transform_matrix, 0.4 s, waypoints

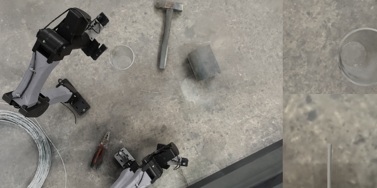R 185 -290 67, 29 -31 -91, -77 -64 -3, 2. L 274 273 313, 45 1 -89, 0 -100 0, 92. Camera 241 -27 1134, 3 4 -100, 76 -65 0
right matrix: 0.573 -0.767 0.289 0.185 -0.703 -0.641 -0.309 -0.290 0.422 -0.026 -0.906 0.067; gripper: 0.002
left matrix: 0.891 0.005 0.455 0.274 0.002 -1.000 0.006 0.273 0.455 -0.004 -0.891 0.313; gripper: 0.092

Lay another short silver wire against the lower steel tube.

right matrix: 0.123 -0.991 0.048 0.165 -0.880 -0.131 -0.457 -0.364 0.459 0.014 -0.888 0.053; gripper: 0.000
